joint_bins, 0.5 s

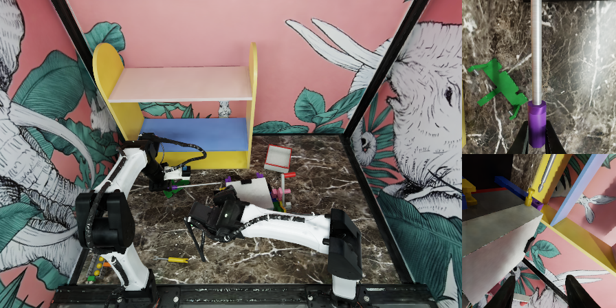R joints 71 109 93 -59 60 -45, 269 29 211, 87 -15 -47, 49 40 77, 50. L joints 1 103 86 -69 12 83, 348 272 130, 7 -21 -98, -99 -14 -4, 15. Camera -112 36 878, 64 0 -77, -1 -100 0

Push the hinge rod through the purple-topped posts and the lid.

128 128 128 128 128 128 136 128 129 130 127 129 128 0
